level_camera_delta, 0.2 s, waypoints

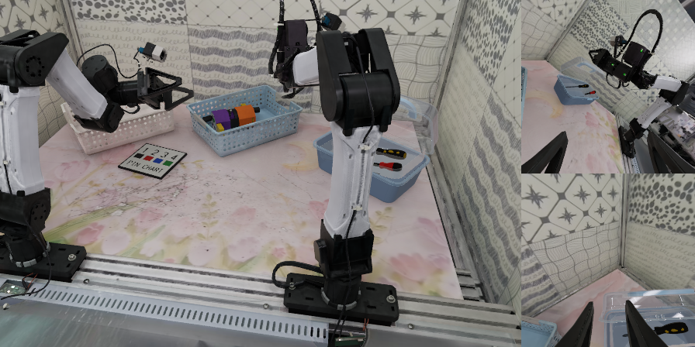R 187 360 936, 71 19 68, 68 5 -73, 36. L -184 397 885, 99 -13 -7, -13 -67 -73, 85. Camera 638, 0 59 81, 100 0 0

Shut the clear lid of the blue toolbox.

R523504501481490510501 L500500500500500500501
